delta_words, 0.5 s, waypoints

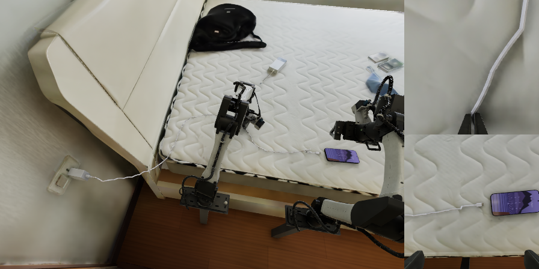R 547 628 408, 9 88 47, 98 0 -19, 93. L 230 859 607, 22 95 -22, -69 -1 -72, 3. Camera 873, 0 84 55, 100 0 0

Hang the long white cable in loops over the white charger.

R tipaway 0 open 1 L left 22 up 121 near 8 tipaway 16 ccw 8 tipright 7 close 3
